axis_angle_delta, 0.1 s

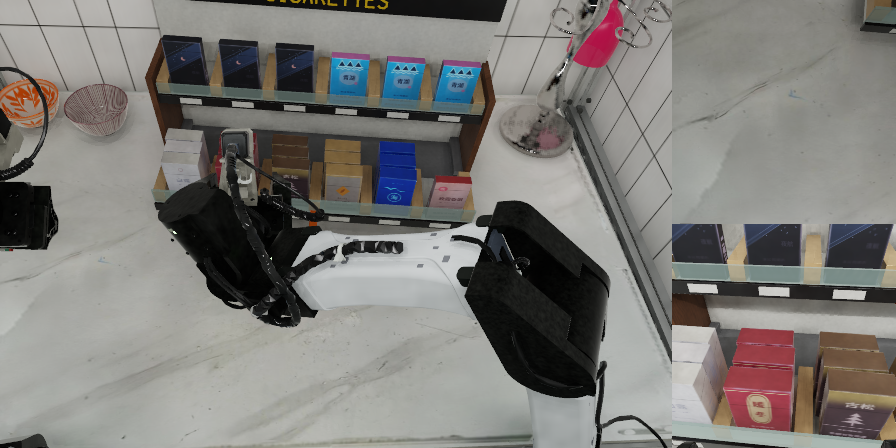R 354 74 196, 96 2 -27, 2 -100 0, 75. L 269 327 219, 49 0 -87, -1 -100 0, 71. Camera -120 3 742, 59 -7 -80, -5 -100 5

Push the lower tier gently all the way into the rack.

right position: -2.2 -5.6 -4.7; rotation: 0.67 0.74 -0.03 3.9; gripper: 7.6
left rotation: -0.19 0.98 0.01 0.1; gripper: 7.2
